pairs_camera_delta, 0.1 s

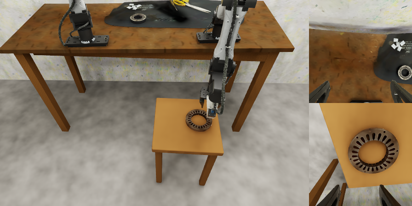R 250 15 941, 3 64 77, -98 -14 15, 58. L -375 -699 938, 2 24 97, 100 -6 -1, 93. Camera 539, -2 -67 -75

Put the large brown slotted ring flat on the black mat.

R: position x=+5 y=+10 z=+0 rotation rx=-1.4 ry=-0.8 rz=-1.1 grip=+1
